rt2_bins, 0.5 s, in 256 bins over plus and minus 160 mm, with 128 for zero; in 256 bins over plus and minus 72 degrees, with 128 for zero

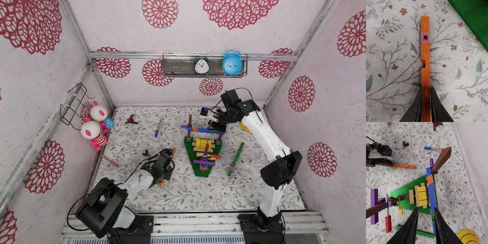R 401 -74 242, 24 50 -84, 96 -25 13, 29. L 263 159 18, 47 -16 -87, -33 -94 0, 17. Camera -93 83 909, 62 -3 -79, -2 -100 2

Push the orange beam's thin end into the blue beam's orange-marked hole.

0 140 125 114 126 128 132 173 129 123 141 126 127 126 255
